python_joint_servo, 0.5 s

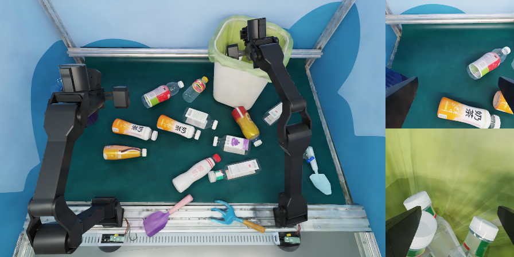R joints 14 132 133 -41 16 -1, 612 -201 224, 79 -9 -61, 4 -98 19, 82. L joints 1 69 75 -45 0 1, 349 308 281, 76 0 -65, 0 -100 0, 86. Camera -81 40 863, 46 -2 -89, 0 -100 2
right.servo_j([0.244, 2.302, 2.329, -0.716, 0.281, -0.024])
right.gripper.move(0.082)
left.servo_j([0.009, 1.212, 1.301, -0.793, 0.009, 0.015])
left.gripper.move(0.086)

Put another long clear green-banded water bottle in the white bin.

right.servo_j([0.245, 2.137, 2.306, -0.782, 0.187, 0.027])
right.gripper.move(0.086)
